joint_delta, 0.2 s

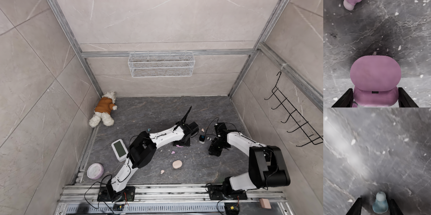R joints 2 86 42 -43 -7 -55, 231 -279 15, 3 13 -99, 83 -55 -5, 38. L joints -56 131 108 -61 -8 -53, 279 -74 39, 17 -2 -99, -6 -100 1, 60. Camera -92 46 875, 63 0 -77, -1 -100 -1

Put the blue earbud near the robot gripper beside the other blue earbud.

R506501492531505500468 L496506488502493501512
